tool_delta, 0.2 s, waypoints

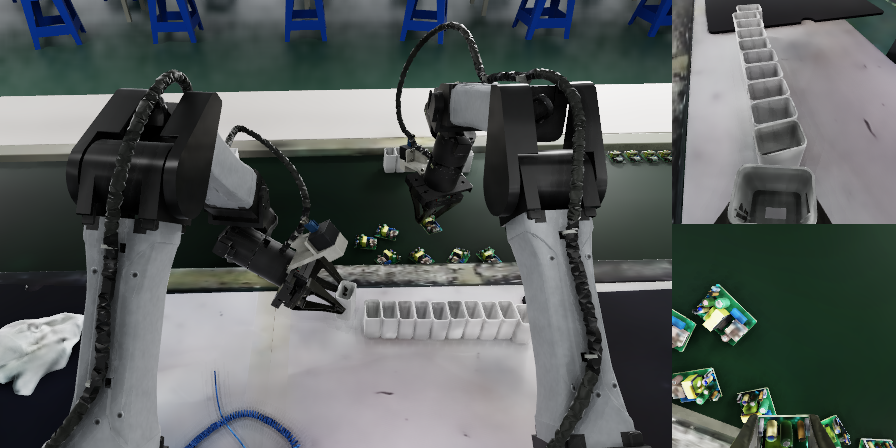R 163 523 634, -11 98 14, 91 4 41, 29. L 1 519 435, 86 44 -25, -26 -3 -96, 36. Camera 573, -1 65 76, 100 1 0

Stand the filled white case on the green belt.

R515486454509519493494 L517485483505509500494
